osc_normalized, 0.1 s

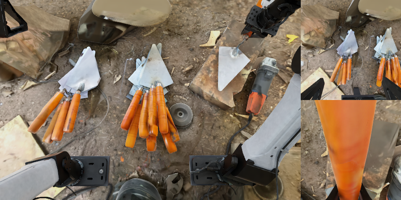R 470 -363 148, 23 5 -97, -42 -90 -14, 27. L 272 271 423, 44 -2 -90, 0 -100 2, 95. Camera 59 -4 667, 29 0 -96, -1 -100 0

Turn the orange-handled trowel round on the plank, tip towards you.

[0.000, 0.000, 0.000, -0.003, 0.003, 0.004, 1.00, 0.000, 0.000, 0.000, 0.000, 0.000, 0.000, -1.00]
